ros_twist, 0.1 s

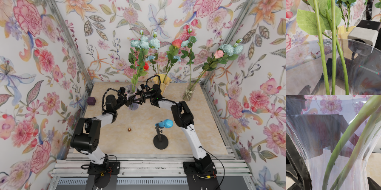R 436 132 181, -22 98 5, 98 22 0, 75. L 437 139 218, 74 -68 -3, -68 -74 2, 60. Camera -131 55 881, 64 0 -77, 0 -100 0

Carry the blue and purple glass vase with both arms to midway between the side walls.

right_twist: {linear: {x: 0.002, y: -0.002, z: -0.003}, angular: {x: 0.00, y: 0.00, z: 0.00}}
right_gripper: {position: 0.033}
left_twist: {linear: {x: 0.000, y: 0.000, z: 0.000}, angular: {x: 0.00, y: 0.00, z: 0.00}}
left_gripper: {position: 0.020}
